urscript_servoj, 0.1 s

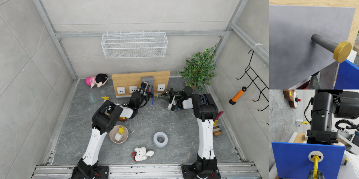R joints 2 137 74 82 -89 -75, 445 -120 124, -2 100 1, -4 -1 100, 4. L joints -36 131 74 56 -4 1, 511 -43 135, 85 -52 -3, -52 -85 0, 0. Camera -132 49 879, 65 0 -76, -1 -100 -1
servoj([0.0392, 2.3981, 1.2907, 1.4247, -1.5491, -1.3024]) # right
rq_move(245) # right
servoj([-0.6228, 2.2854, 1.2867, 0.9710, -0.0742, 0.0108]) # left
rq_move(255) # left

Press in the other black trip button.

rq_move(255) # right
servoj([-0.6214, 2.2753, 1.2808, 0.9813, -0.0673, 0.0166]) # left
